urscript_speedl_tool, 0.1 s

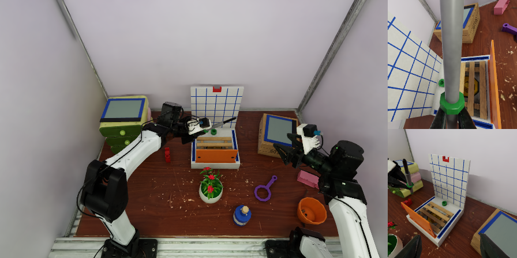R 311 579 413, -56 22 80, 82 1 58, 68. L 25 652 519, 76 53 38, 14 43 -89, 14. Camera 883, -1 78 63, 100 1 0

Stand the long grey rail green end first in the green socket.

speedl(in_tool([0.000, 0.000, 0.000, 0.00, 0.00, 0.00]), a=5) # right
rq_move(58) # right
speedl(in_tool([-0.021, -0.084, 0.103, 0.15, 0.28, -0.43]), a=5) # left
rq_move(255) # left
